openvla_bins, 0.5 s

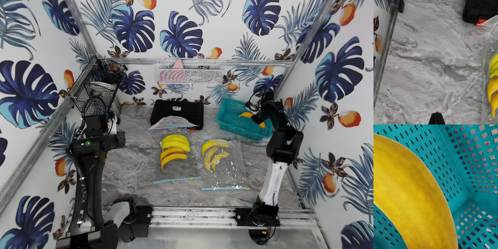R 455 -33 1004, 14 24 96, 77 -64 5, 31. L -308 65 698, -9 -1 100, 99 -8 9, 0. Camera 878, 2 -63 -78

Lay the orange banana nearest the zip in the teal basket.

143 140 182 122 144 145 70 128 128 128 128 128 128 0
